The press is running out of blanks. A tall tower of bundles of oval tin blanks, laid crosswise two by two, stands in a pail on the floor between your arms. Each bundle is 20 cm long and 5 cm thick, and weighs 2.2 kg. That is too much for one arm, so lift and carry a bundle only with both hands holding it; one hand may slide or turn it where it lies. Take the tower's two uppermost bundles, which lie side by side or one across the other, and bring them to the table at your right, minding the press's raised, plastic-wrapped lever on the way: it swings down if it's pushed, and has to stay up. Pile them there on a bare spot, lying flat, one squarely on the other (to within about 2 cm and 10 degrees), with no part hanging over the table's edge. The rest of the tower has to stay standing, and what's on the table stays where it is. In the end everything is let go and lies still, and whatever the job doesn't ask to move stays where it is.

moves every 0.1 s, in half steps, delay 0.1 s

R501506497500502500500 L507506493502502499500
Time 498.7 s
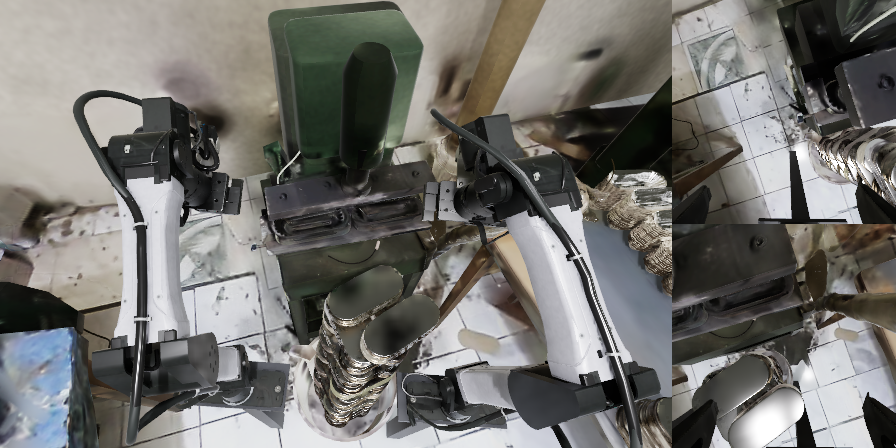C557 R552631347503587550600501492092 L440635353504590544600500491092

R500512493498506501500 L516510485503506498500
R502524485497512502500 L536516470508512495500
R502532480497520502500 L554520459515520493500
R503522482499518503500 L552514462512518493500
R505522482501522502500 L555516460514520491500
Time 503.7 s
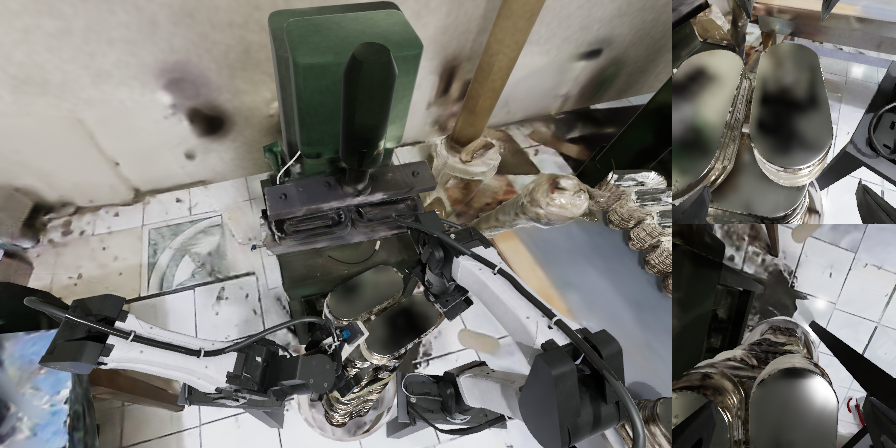C557 R555684328520597512554499416092 L511689301574550544552498415092

hold
hold
hold
R501512502 L504508500
R504522502 L509516499
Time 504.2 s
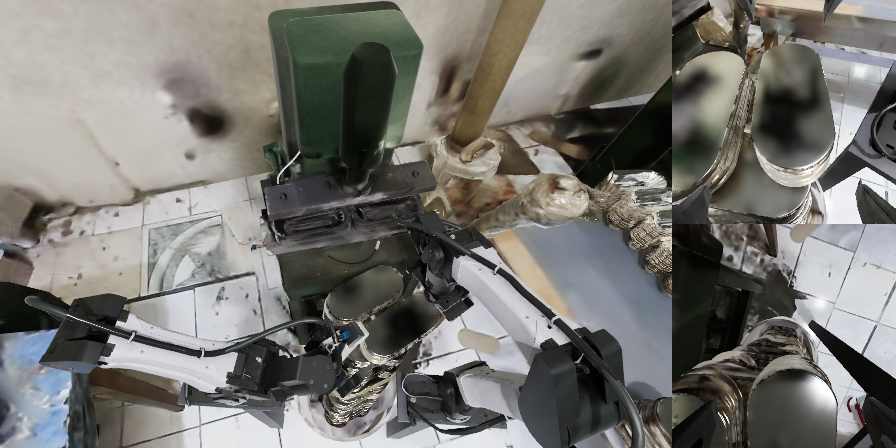C557 R555685328520597513553500415092 L512688301575549544552498415092

R506546501500498500500 L517540501503498501500
R508564502 L523556502504498500500
R504568495496494498500 L524566508505498504500
R501560490494492499500 L522564512505498504500
R499536491494492499500 L512540511
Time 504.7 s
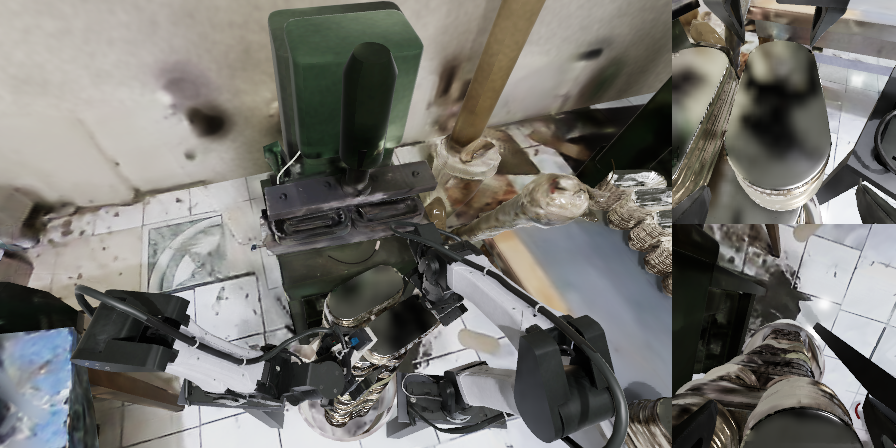C557 R556698329520597513553501415092 L519699301577546546552498415092

R487520487497494499500 L512530519505498504500
R478510488497494499500 L522512524504498495500
R477508486 L524514523
R478506488 L521514518503500501500
R480506487 L527502513502502496500
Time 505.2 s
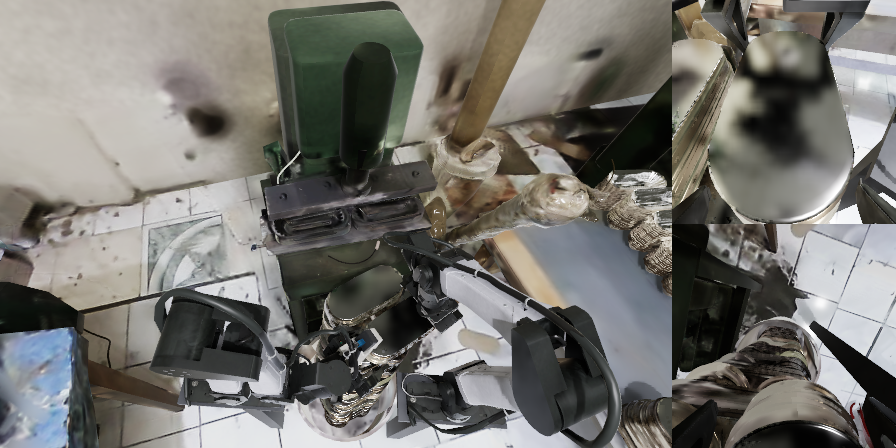C557 R554701327520597512554499416092 L521702305576543549554500416092

R479504490 L529500512501502494500
R482502490 L531496511501502494500
R485502491 L533496510500504493500
R485502491 L533494510500504493500
R485504491 L533498510498504494500
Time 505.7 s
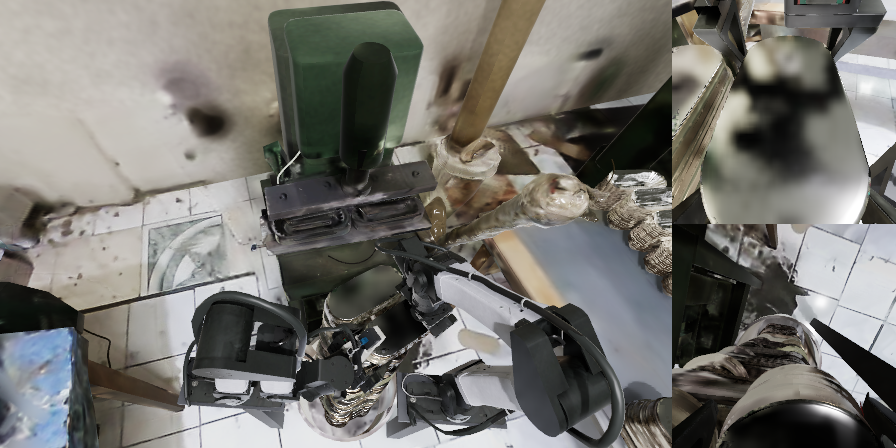C557 R551701325520597512554499416092 L523703307577540550554502416092

R489502493 L530494507498504494500
R493502493 L524494504498502494500
R495500496 L520492502
R495500496 L518492503
R496498498 L518490503
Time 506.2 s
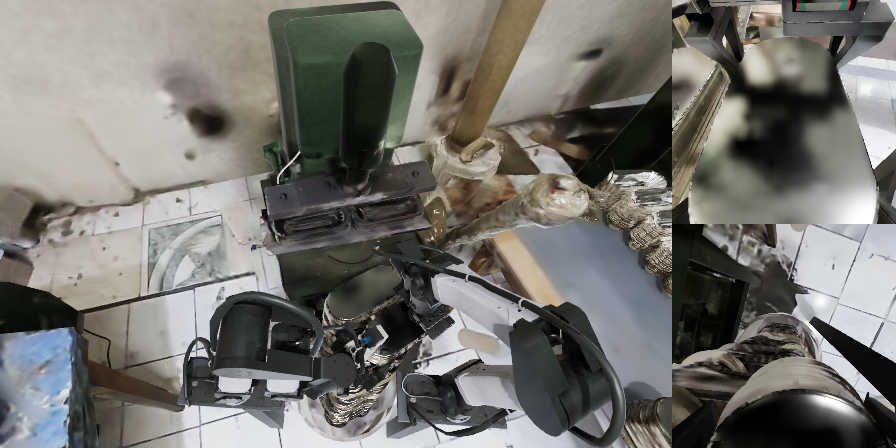C557 R550702324520597512553499415092 L524704308577539550554502416092

R496498498 L518490503
L515494502
L510496501
L504500500
hold
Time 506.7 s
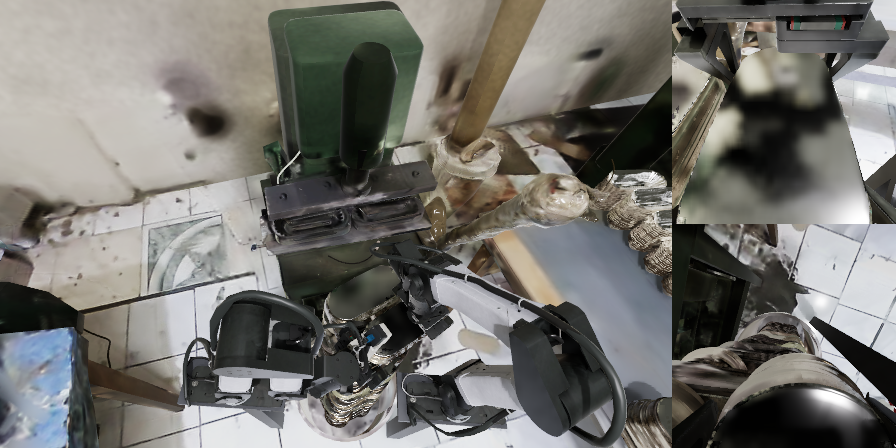C557 R550702324520597512555499416092 L527703308578538549553500415092

hold
hold
hold
R501498502502500499460 L500500500500500500460
R501498502503500501460 L500498500500500500460
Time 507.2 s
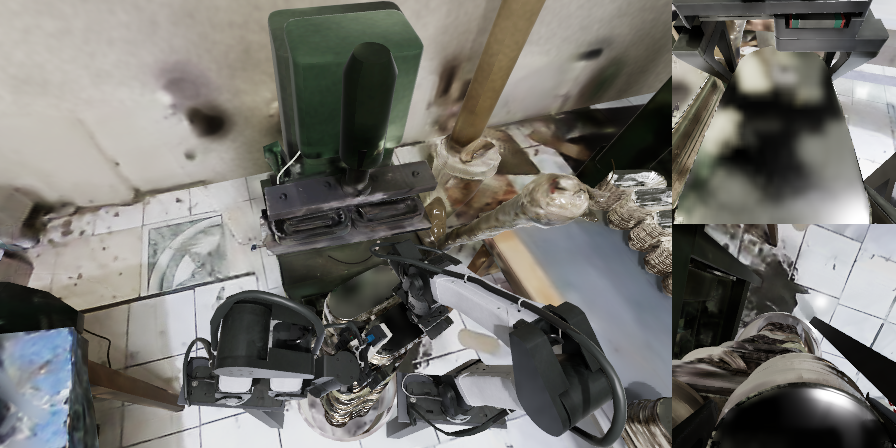C557 R550702324520597511555498416083 L526703309578538550554500416083

R498498504503500501468 L502498496498502501468
R498498504503500501468 L502498496500502500468
R498498504503500501468 L502498496499502498468
R498488504 L501488497
R498480504 L501480497
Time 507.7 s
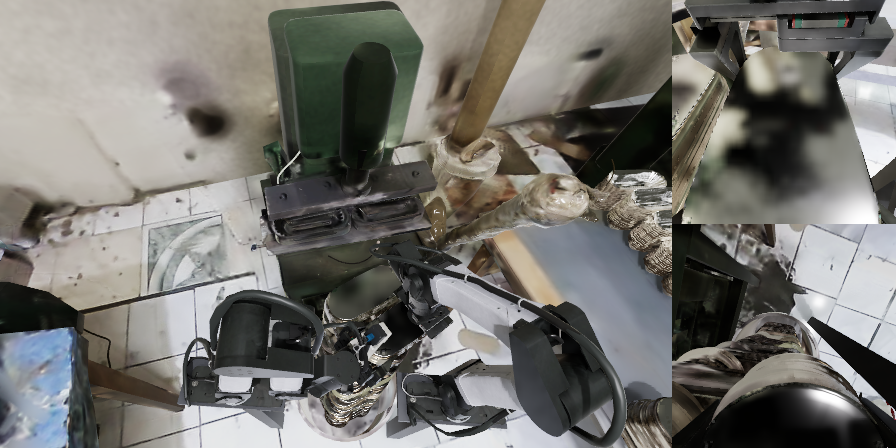C557 R550702324520597511555498416083 L526703309577539550554500416083

R498456504 L502456496
R498434508 L503434498
R496426517508498502490 L507428500505502492490
R496424531513494501490 L506430510511496491490
R496438535514490500490 L507446515514494491490
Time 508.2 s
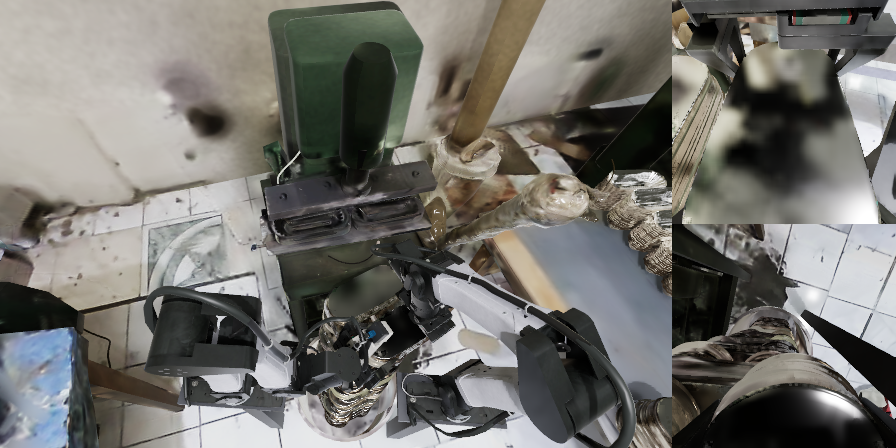C557 R550698320520598506551495414083 L526698306578544544551497414083

R496448535516490499490 L508456516514494491490
R497454537516490499490 L510462515514494491490
R497454537516490499490 L510462515512494493490
R498454534516490499490 L510462515512494493490
R498454534516490499490 L510462515514494491490
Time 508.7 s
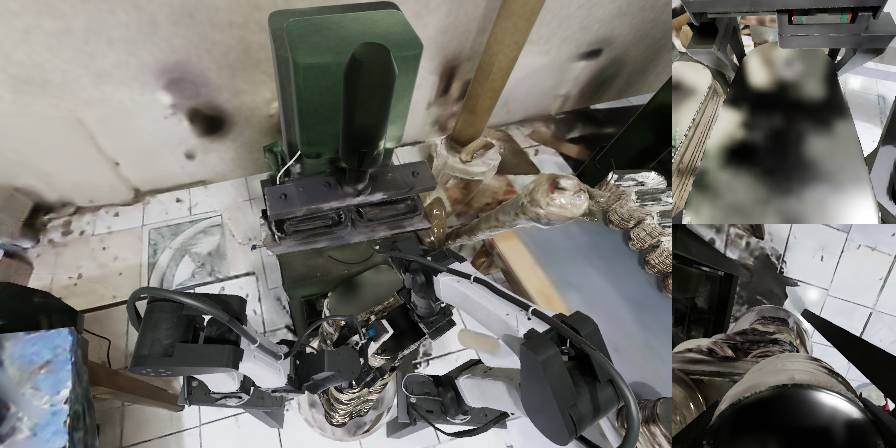C557 R550696321520598507552496414083 L526696307578543546551498414083

R498460534513492499490 L509468514512494493490
R497472528510494501490 L505476508507496493490
R496484517506496501490 L506486501
R498492508 L505492497
R500496504 L506494494
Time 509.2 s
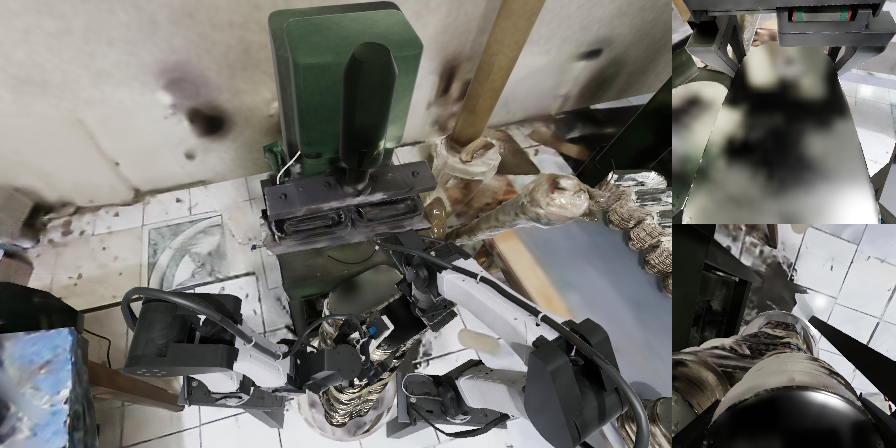C557 R549692324520597512555499416083 L526693309577539551555502416083

L506496494
L506496494
L506496494
L506496494
L504496495
R504500500500504500490 L506496498496506498490
R510500496500508500490 L510496501496510498490
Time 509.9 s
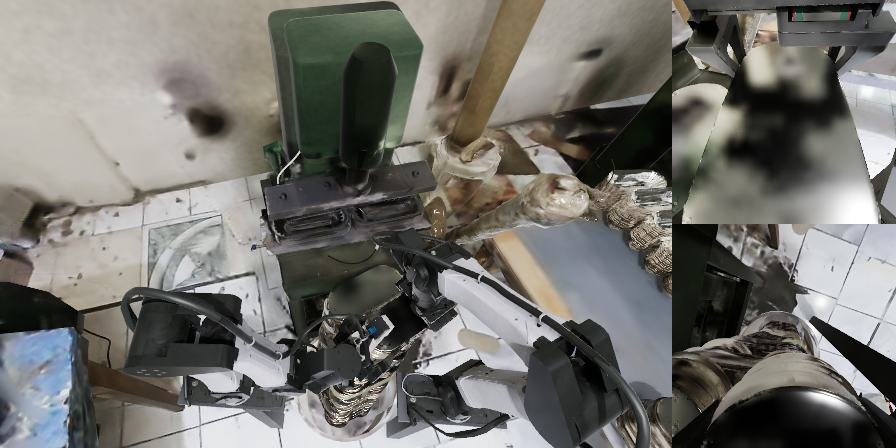C557 R550691324520597512555500416083 L526693309577539551555502416083

R522498493500520500490 L515496502496522498490
R531498490502530499490 L522496505496532498490
R541500483502540499490 L527498509496544498490
R545502478500546500490 L531500508496550498490
R549504473499550498490 L536502505493556500490
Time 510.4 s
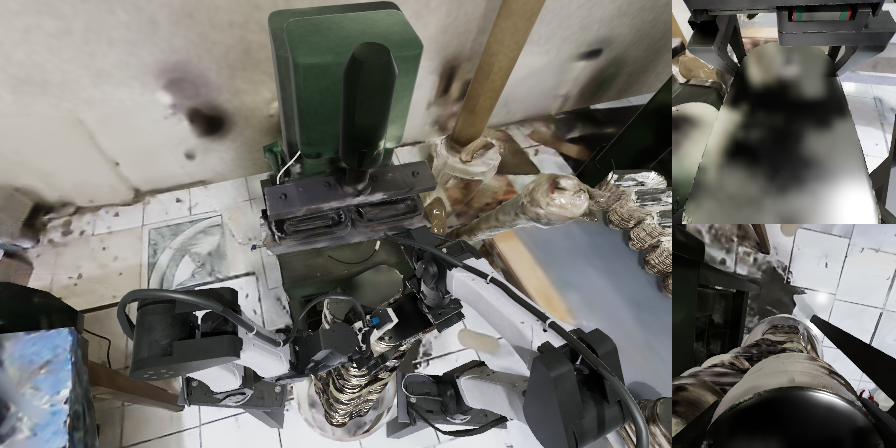C557 R556690323520597510538501407083 L530692313585538536538503407083

R553506468498554497490 L542504502491558501490
R556508462498554497490 L548504501490558499490
R560510457496556498490 L554506496488560500490
R569514449496552498490 L564506485489556502490
R571518441494550499490 L571510474488554503490
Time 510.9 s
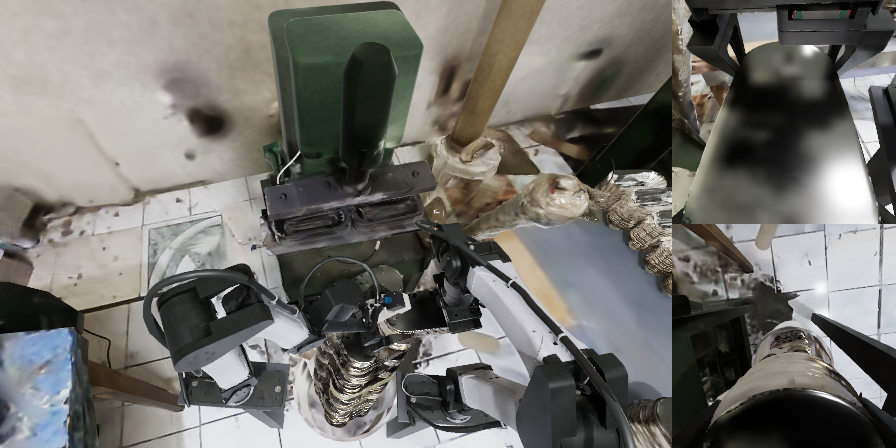C557 R568688320523597504507502400083 L540690318592538508507504400083

R557520445494540499490 L556512469486544504490
R558522449494534499490 L558512468486538504490
R564522452496530500490 L565512468488534503490
R570522451494530502490 L572512468488532503490
R574522456493524500490 L574512472486528504490
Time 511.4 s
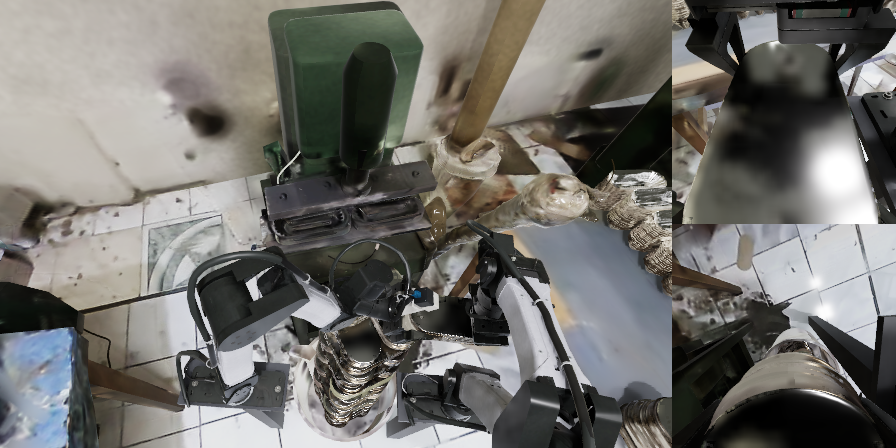C557 R583687311523597498484502401083 L556690316592538487484504401083

R575524465494522502490 L575512476487524506490
R570524472494518502490 L571512481487520506490
R574524482492512503490 L573512484485514507490
R578520493493506500490 L576508490486510504490
R579512502 L578500496488506503490
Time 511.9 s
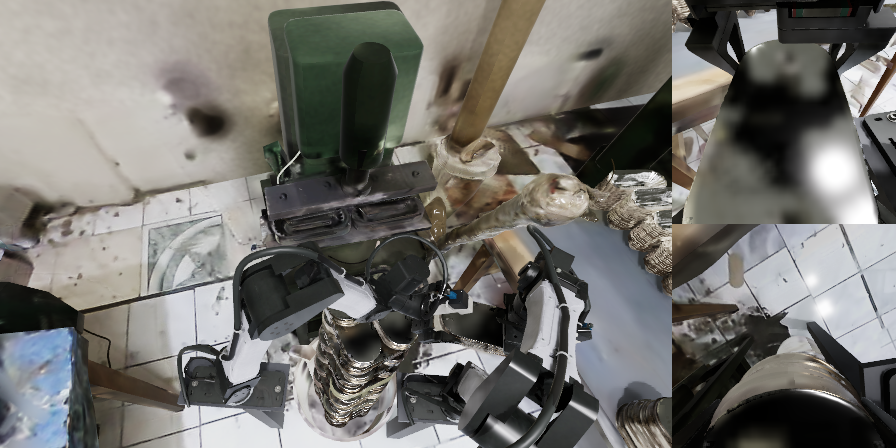C557 R598690307521598494473500404083 L572692314589540476473502404083

R584504513496498498490 L579492502489500502490
R587502521499492498490 L581490505489494502490
R584504525499490498490 L580490506491492501490
R585504529499486498490 L581490508491488501490
R585504536499484498490 L580490511491486501490
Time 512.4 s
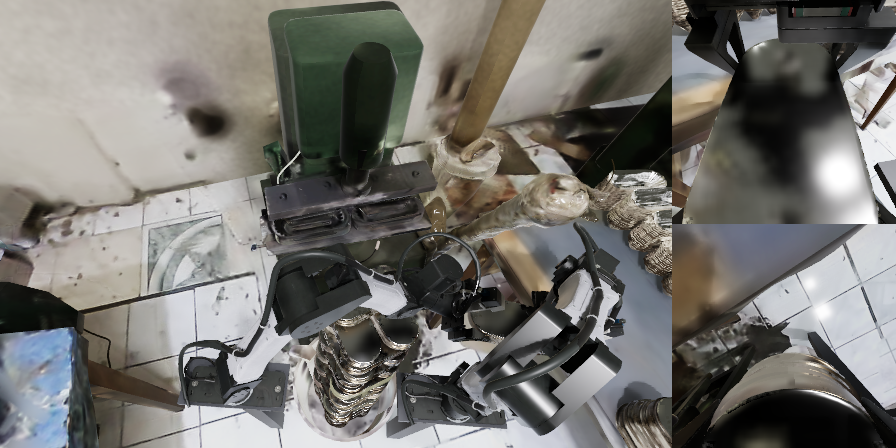C557 R616690310521598494478499403083 L589692317589540480478501403083

R585504541500482500490 L581490512491482501490
R586504542502480499490 L583490511493480500490
R586506542502478499490 L583490511493480500490
R584508544502478499490 L583492511494480499490
R584510546503476498490 L583494511494478499490
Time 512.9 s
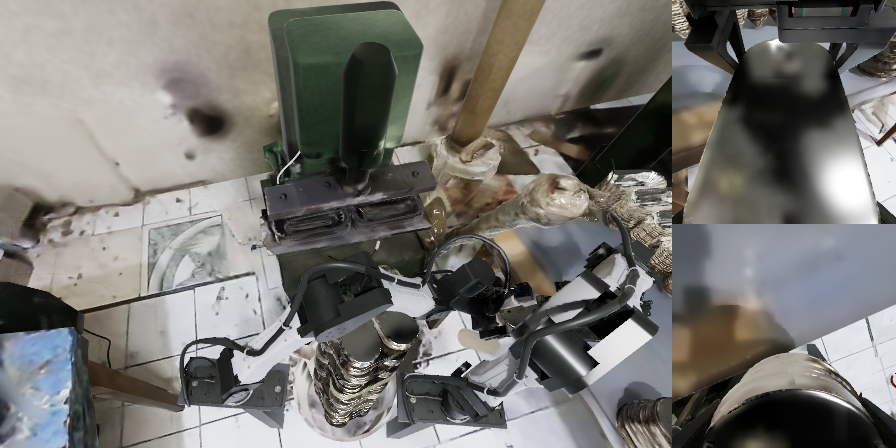C557 R633690317522598495491497400083 L606692320591540491491499400083

R584512546504474500490 L586496512496476498490
R581510546504474500490 L585496510496474498490
R582514547504472500490 L585498510496474498490
R580518548506472498490 L586502512499474498490
R566516544507476500490 L570502510499476498490
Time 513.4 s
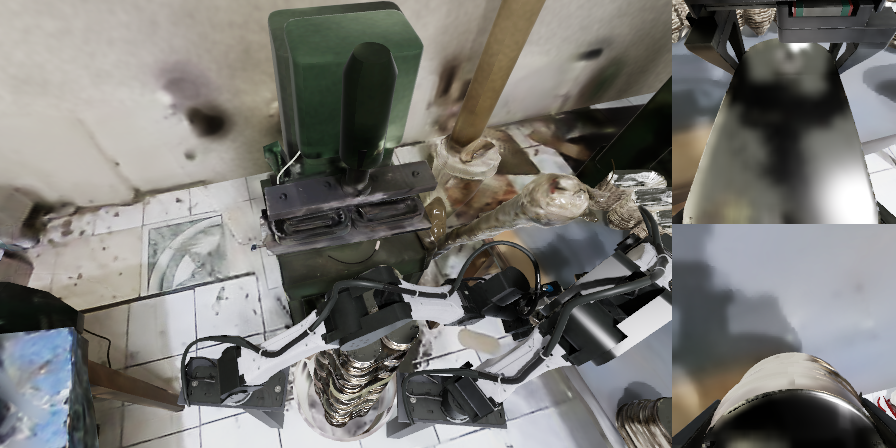C557 R649693323522598498505497400083 L621694322591541504505499400083

R555524538507478500490 L560510509501480497490
R551532536507482500490 L558516509501482497490
R538538530507486500490 L545524507501488497490
R525542524507490500490 L529526505501492497490
R512532519506494501490 L518524503
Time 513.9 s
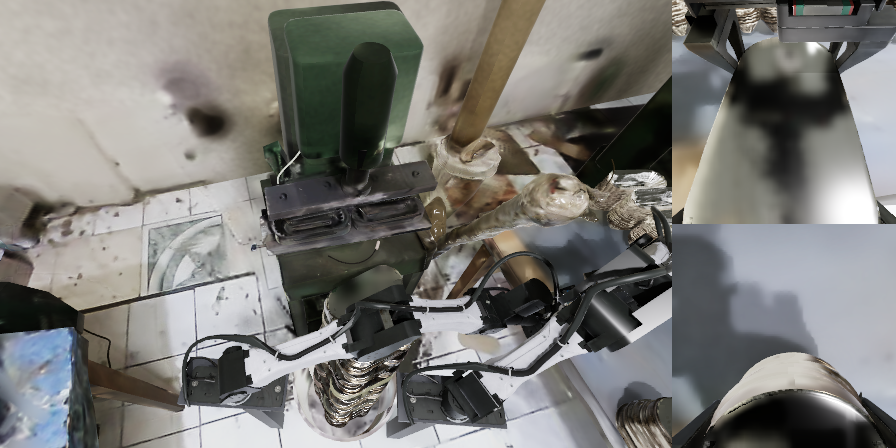C557 R658700327522598500514497401083 L630702324590541512514499401083

R508522516507496500490 L513520501
R504512514507496500490 L510524501
R501508513507496500490 L507530500
R500508512507498500490 L504536500
R496508509507498503490 L502538496
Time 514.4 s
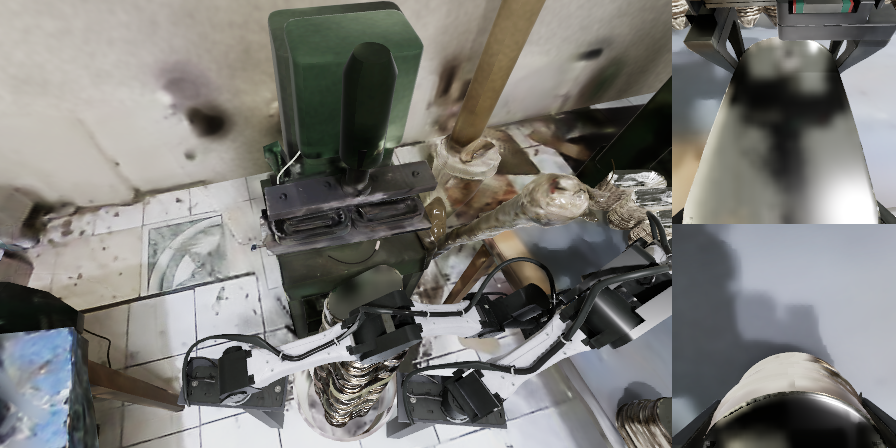C557 R660703328523597500515497401083 L632706324591538513515499401083

R496506509507498503490 L501540497
R495504508507498503490 L499544498
R495502510506498501490 L498548497
R494504509506498501490 L498554497
R492504510506498501490 L496560498497500507490
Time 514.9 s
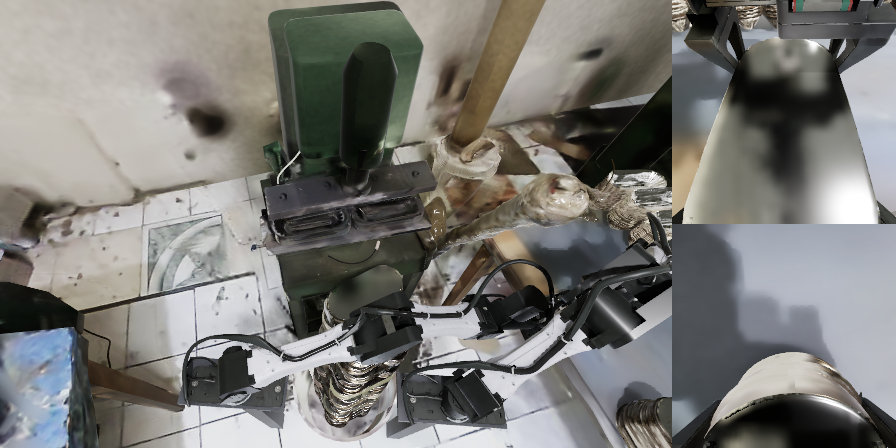C557 R660703328523597501515497401083 L633706324592537514515500401083

R491506508505498504490 L495562496497500507490
R490506506 L494562494496500509490
R490506506 L492564495496500509490
R489506505 L492562495495500510490
R489506505 L491562494495500510490
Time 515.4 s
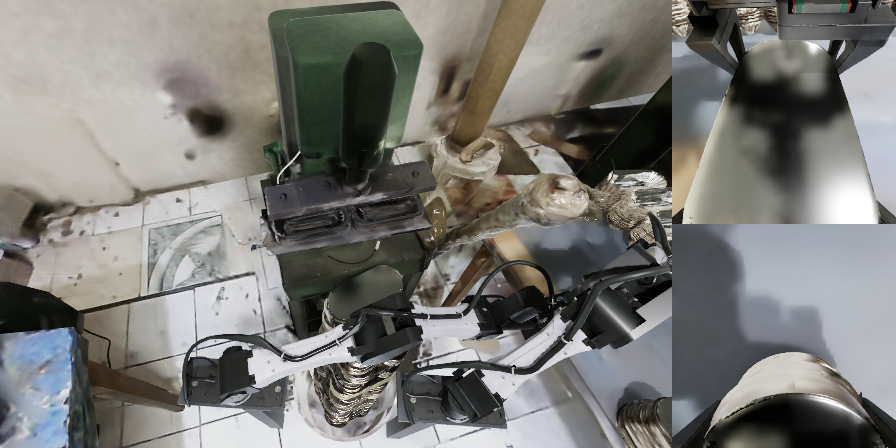C557 R661703328523597502515499401083 L633706325593535514515501401083

R489506502 L491562494495500510490
R491506501 L491562494495500510490
R490506499 L491560494495500510490
R490506499 L491560494495500510490
R493496500 L491554494495500510514
R493488500 L491550494495500510509
R493488500 L492540495495500510508
R499486498 L487546494492498514500
R511484498500508496490 L480548494492498517500
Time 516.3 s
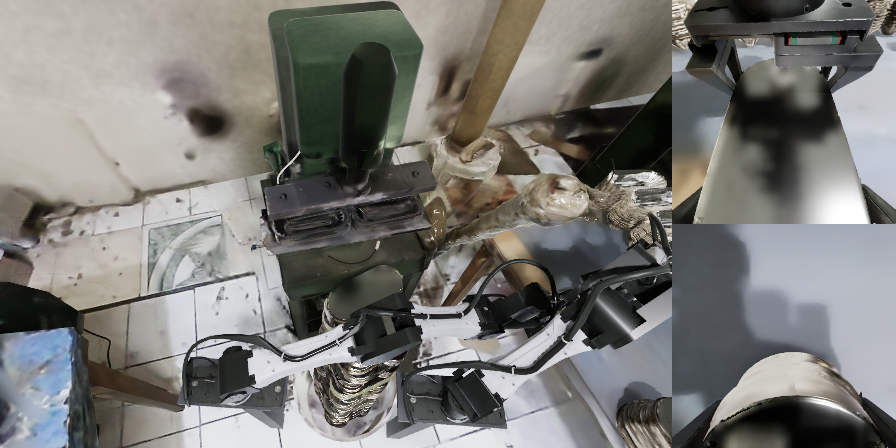C557 R659704329520598504520500402083 L634703325594532514514501401091

R518482498501510494490 L475544494492498517500
R533482500501510494490 L464538492492498517500
R545480504500510493490 L456524490492498514500
R560478509500510493490 L451510491492498514500
R573476511502510492490 L450504492492498514500
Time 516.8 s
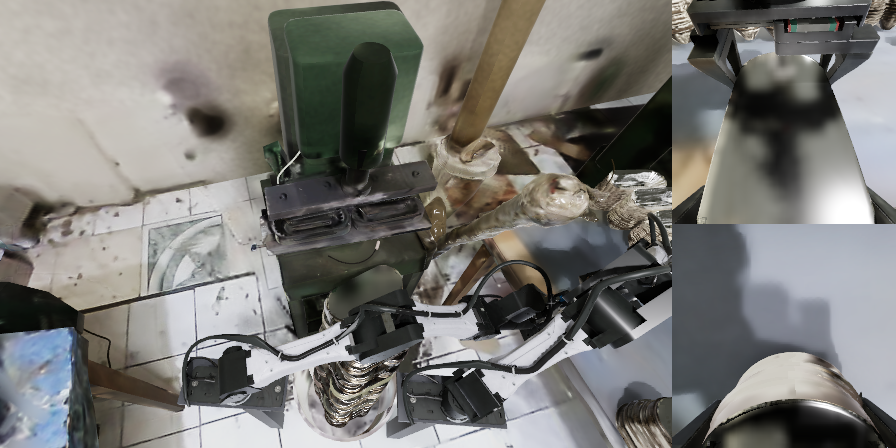C557 R658704329516599502521499402083 L630702324593533514514501401091

R580474511503512486490 L450508492492498514500
R583470511507512481490 L450516492492498514500
R582468510506514480490 L455528493494498516500
R584470509505516478490 L459536495494498516500
R584470506505518478490 L462538496494496516500
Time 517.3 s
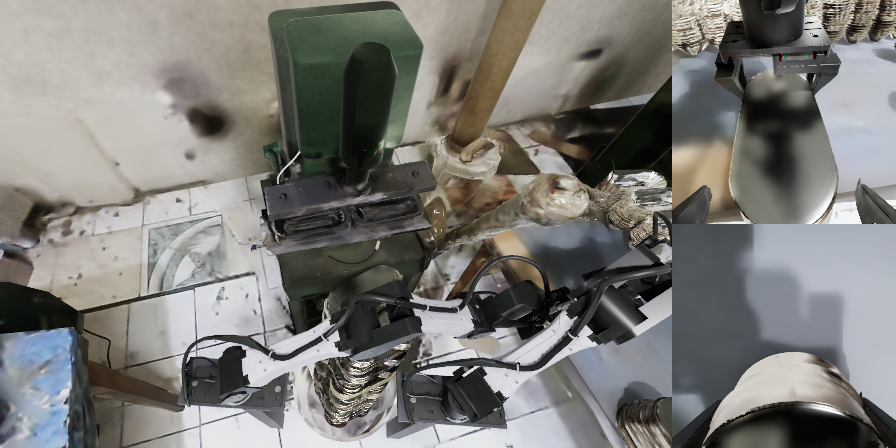C557 R661705330511599502524499403083 L625696322594532513513501401091

R584470506506518475490 L462536496492496517500
R578472503505518478490 L462534496494496516500
R568474502504518481490 L466532498492496514500
R566476503503516482490 L466532498492496514500
R566476503503516482490 L466536498492496514500
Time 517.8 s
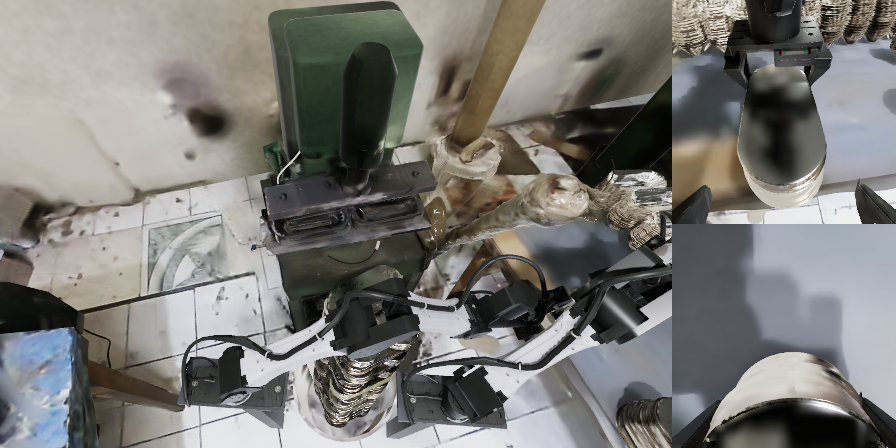C557 R665705331513599503523500403083 L623694322594533513513501401091

R563474503504516481490 L470538498492496514500
R559474500504516481490 L473542498494496516500
R557476500503516482490 L473544498494496516500
R555476501503516482490 L474546500492496517500
R557476500503516482490 L474546500492496517500
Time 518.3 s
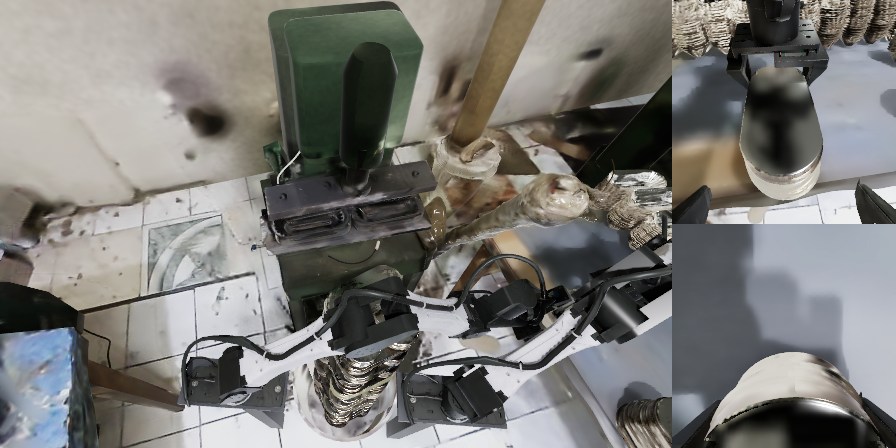C557 R666705331513599503523500403083 L622693322594532513513501401091

R557476500503516482490 L476544499494496516500
R551476498504516483490 L480538498493496511500
R538476500503512486490 L487524501495498508500
R522482500502508492490 L492514503496498505500
R507488503
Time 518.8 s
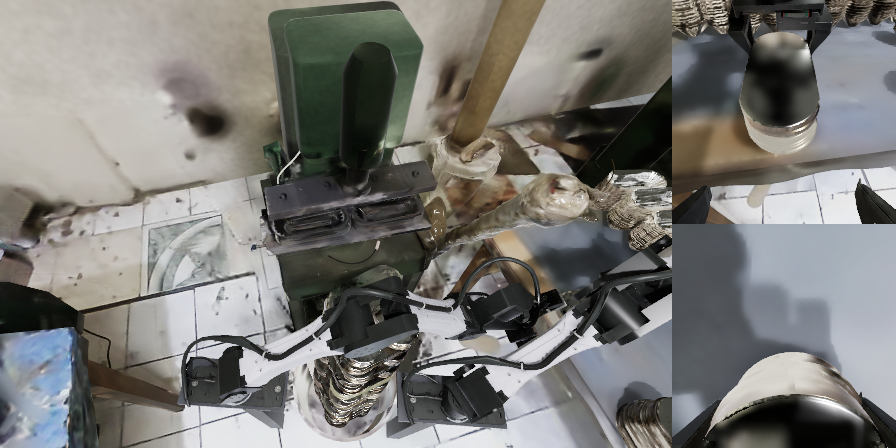C557 R673703331521598503517500401083 L619698321591539513514500401091

R500492504
R499492506
R499492506
R499492506
R499494506
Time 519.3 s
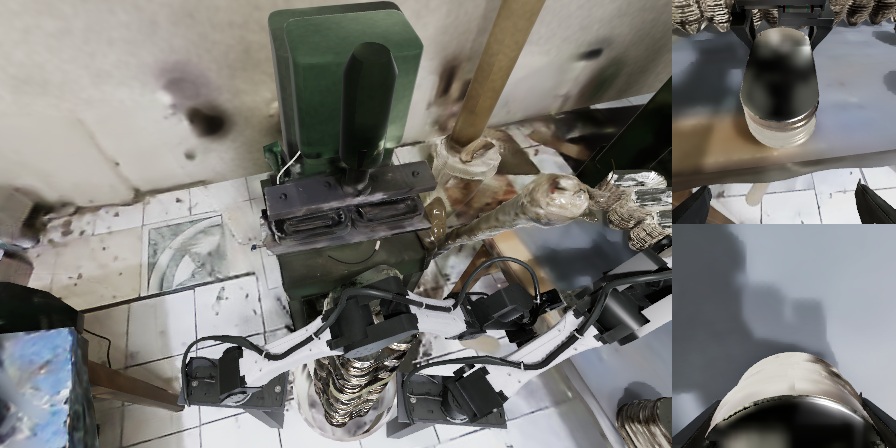C557 R673703331521598503516499401083 L619698321591539513514499401091

R487512499
R477528493
R473534491
R472528489
R470520490499498506514
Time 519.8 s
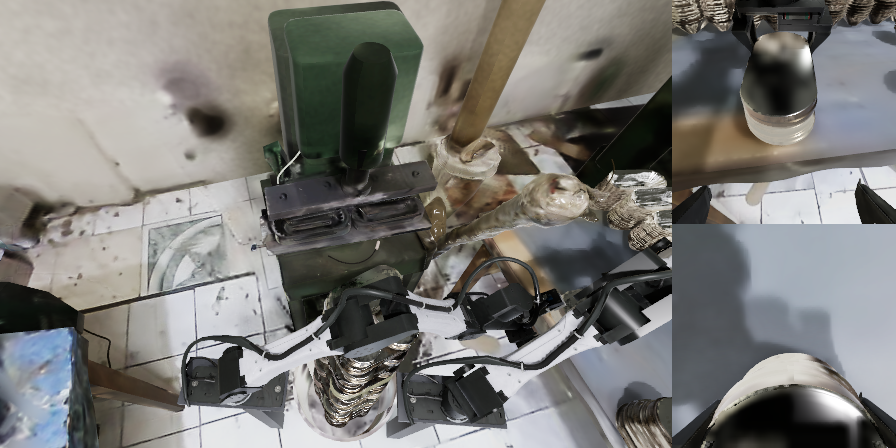C557 R674705331524597504515500401083 L619698321591539513514499401091

R470520490499498506509
R470512490497498507508 L491496501499502503500
R452532481492496517500 L482492502499504506500
R446542478488496526500 L460476504500510512500
R443534477486496530500 L443460508500516514500
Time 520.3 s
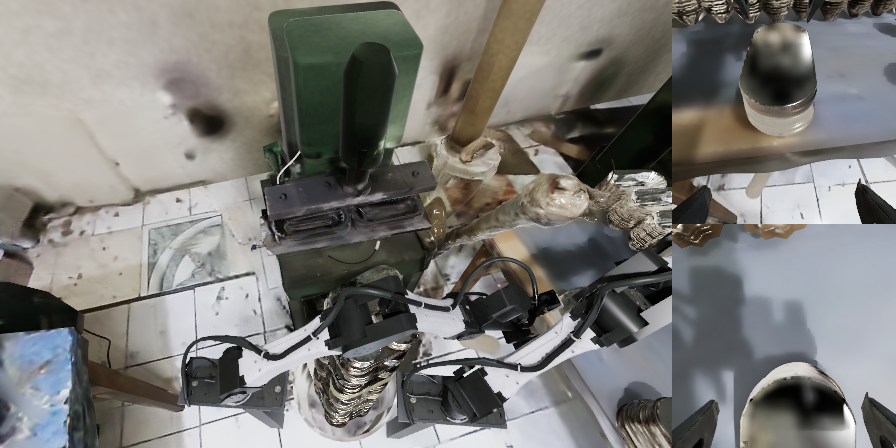C557 R677693332532594507514503401091 L614699320588546510512498401091

R442520475488496526500 L430450513501518513500
R439518475491498523500 L427448516502520511500
R435530472489498524500 L436464507501518509500
R418546464489500524500 L433480500502516506500
R399562457488500526500 L426490492500514504500
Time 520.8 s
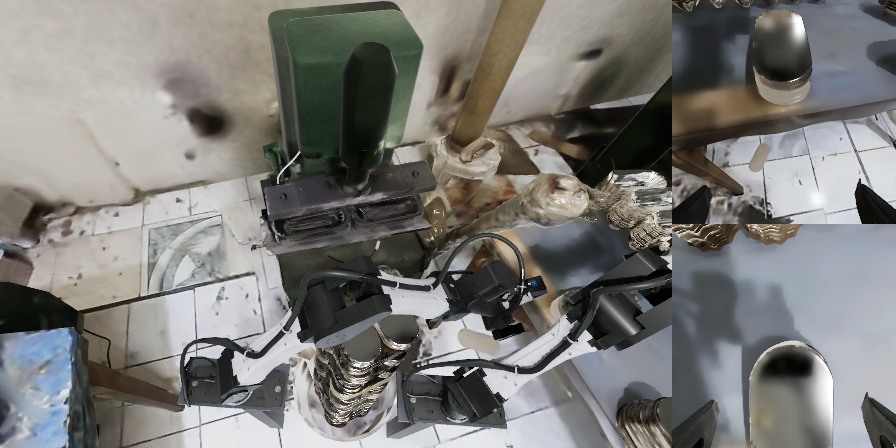C557 R674681331534594509513504401091 L600690322585553504506498400091

R389576452485502529500 L427494494500512504500
R384588451486502530500 L432486498503508501500
R403598459484500531500 L461486501503506498500
R392602457484500531500 L455488500502506496500
R384602455484500531500 L445492499502504496500
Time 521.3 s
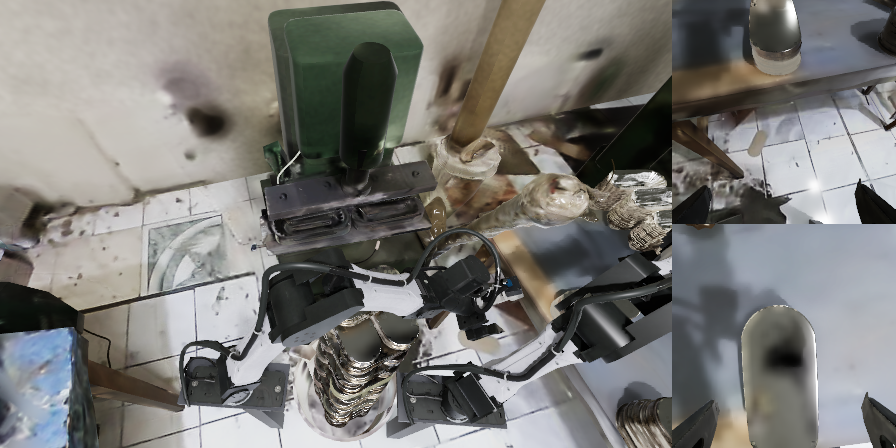C557 R664678325535593509509506401091 L587688320584555501502498400091

R393600459484500531500 L456498502
R395594458485500529500 L456490502
R385598452483502530500 L445490499
R391600455483500532500 L456496502
R394594456483500530500 L457492503
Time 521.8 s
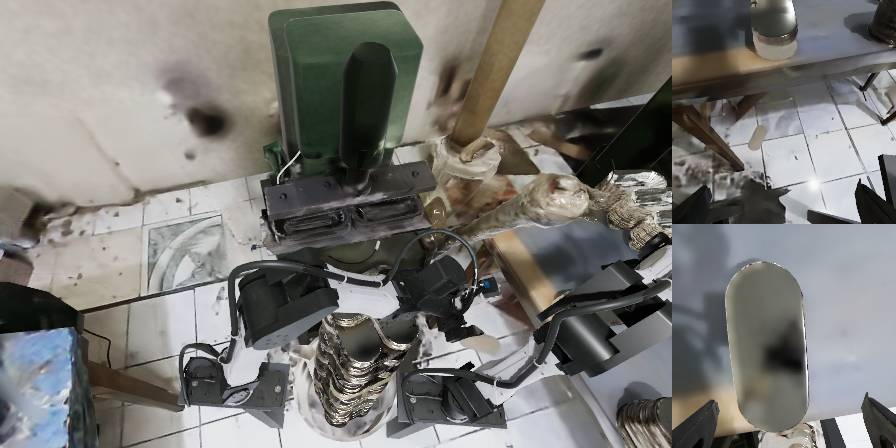C557 R652678320535593508506506400091 L574686319583555501503497400091

R384596451483500530500 L446496501
R393600454482500531500 L455500500
R390594454483500530500 L453494501
R385598450482500531500 L448496500502502499500
R396598455483498532500 L460500500
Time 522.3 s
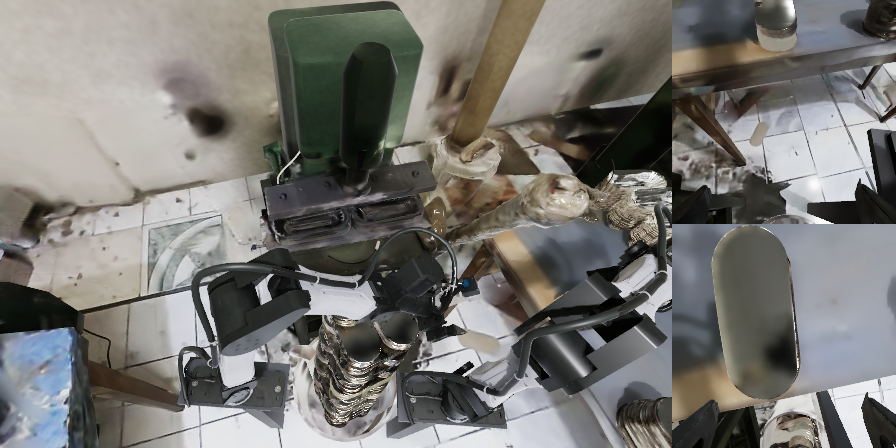C557 R641679316535593508503507400091 L563685319584555501503498400091

R391594455482498531500 L456498502502500499500
R378600449480498532500 L441504500502498499500
R390600454480496532500 L453506501
R391594451482498531500 L457500503
R379598447480498532500 L447502503502498499500
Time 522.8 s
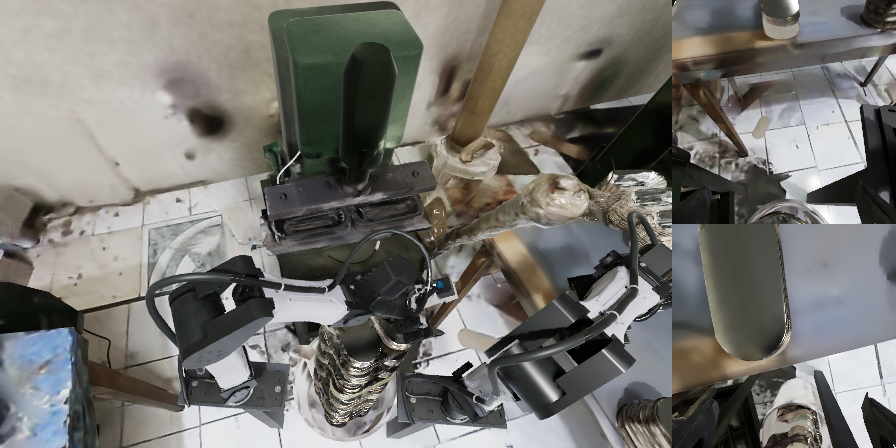C557 R629679312537593509502509400091 L551683318584554504506498400091

R389598452479496534500 L457506503
R388594450478496533500 L453502501500498500500
R382598449478496533500 L446508501501498502500
R393598451476496534500 L458510501
R392592460477498531500 L456508502499498503500
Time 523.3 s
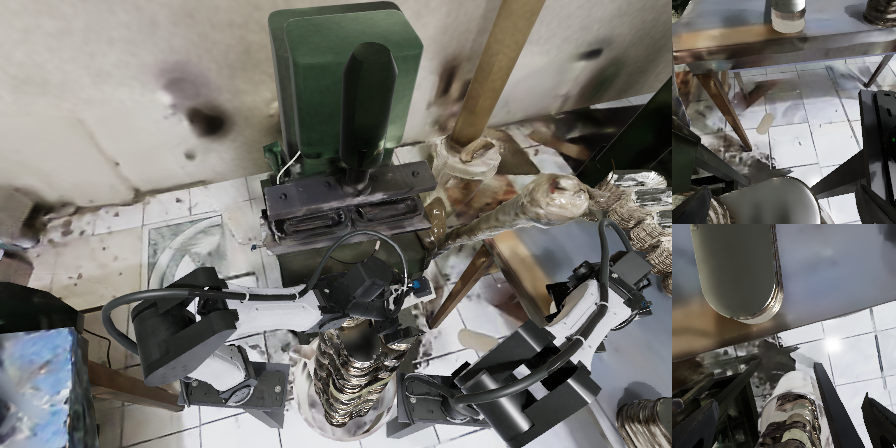C557 R617679310537592511502510401091 L541681318584553508510499400091

R379594463475496532500 L447514503498494504500
R392594460475496532500 L456516502
R405588458476500529500 L464510504499496503500
R395590465472498530500 L457516506499494506500
R376590472472496530500 L443518508499490506500
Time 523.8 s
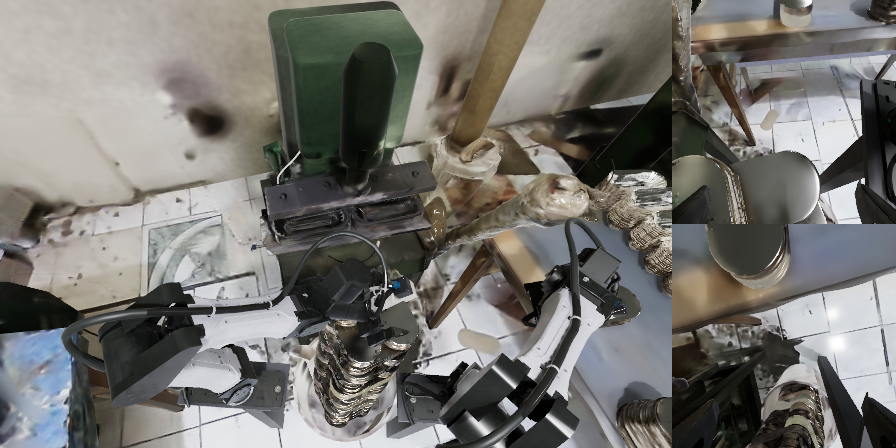C557 R605679311534593513505512401091 L532682318584554511514498401091

R380584474471498525500 L444514509499488506500
R386582473470502524500 L445516511499486506500
R391582470468504520500 L445516514499486506500
R397580468466506517500 L445518514498484508500
R404576468464506514500 L446518515498484508500
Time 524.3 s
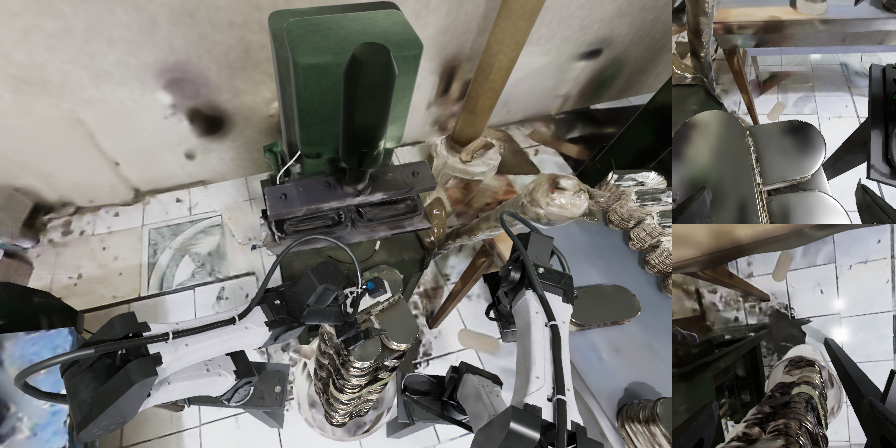C557 R582680319526595518513515402091 L518683318581555518523497403091

R410572470464506511500 L446518515500484507500
R421564472465504505500 L449518516499484506500
R428558484466500503500 L452520514500486507500
R435556491466496498500 L455520512498488508500
R444556493466494495500 L458522512498488508500
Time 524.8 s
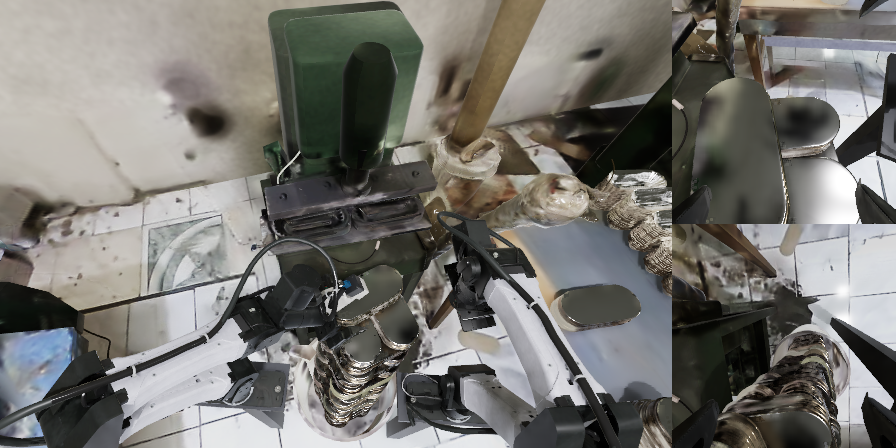C557 R566680325520596518517515403091 L509684320579556525532497405091

R448558497465490494500 L463520512500490507500
R454558506466484491500 L464524511500492507500
R456558509466480488500 L468522509500492507500
R459560510468478487500 L468522506499494506500
R460562511467476485500 L470522505499496506500
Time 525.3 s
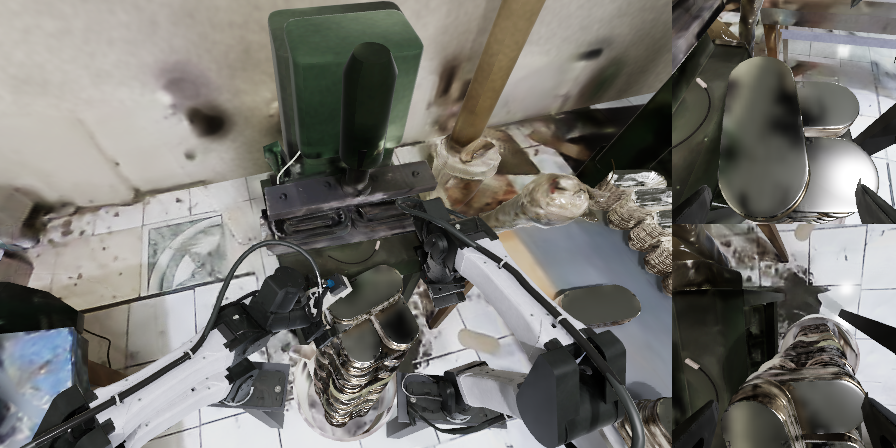C557 R551678338517596520527515405091 L500686322575557533541499409091

R467564507467476485500 L472520504499496506500
R482568490467480485500 L483516499
R489570483466480484500 L487514499498500504500
R490570480466480484500 L487516499
R490572480466480484500 L487516499
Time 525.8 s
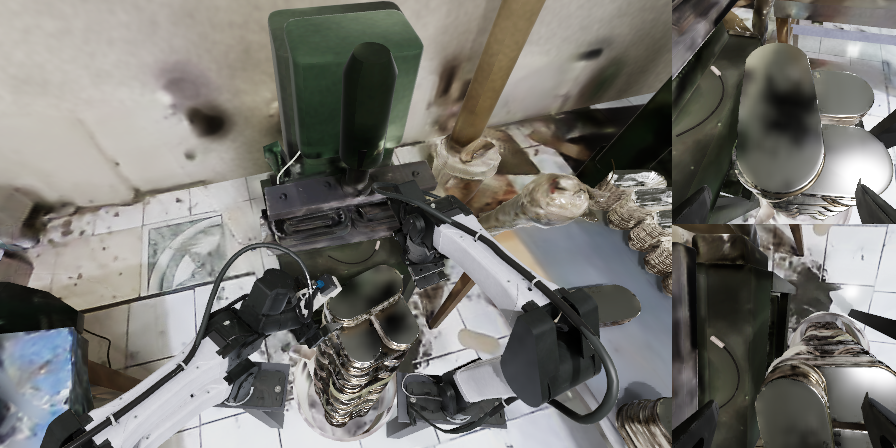C557 R543676346515596522535516408091 L496687323573558536545500411091

R496574474465482482500 L489514498495502503500
R501576471467482481500 L491512496
R504578469467484481500 L493512497497502502500
R506578465465484482500 L496510498
R507578467467486481500 L495512496
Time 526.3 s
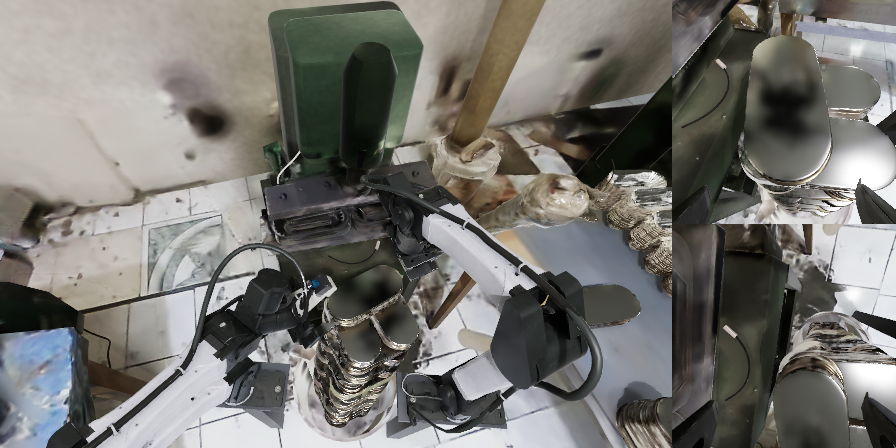C557 R539676350515596523539516409091 L494688323572558537546499411091

R507578467467486481500 L493512497
R506580465465486482500 L493512497496502505500
R511580462465486482500 L498510497
R514582455465488482500 L499508498
R517582452465488482500 L500506500
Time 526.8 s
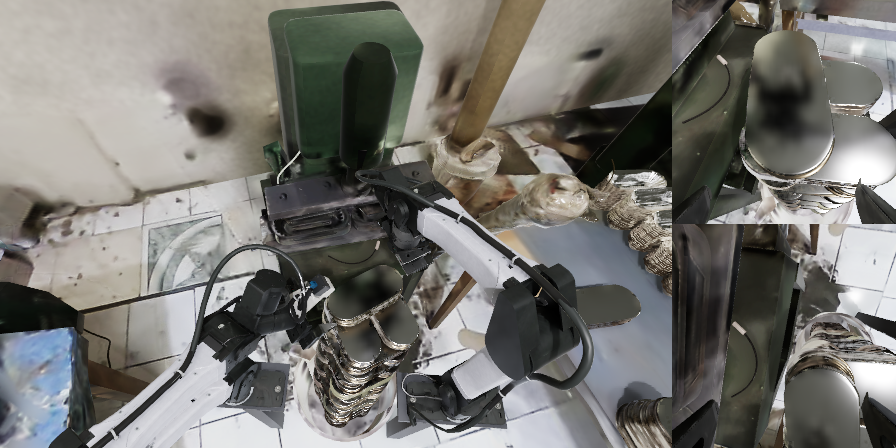C557 R538675352514596524541516410091 L493689323572559537546499411091

R517582452465490482500 L502506499
R517582452465490482500 L502506499
R518582453465490482500 L500506500
R518576453469492484500 L502504499
R518562458475494487500
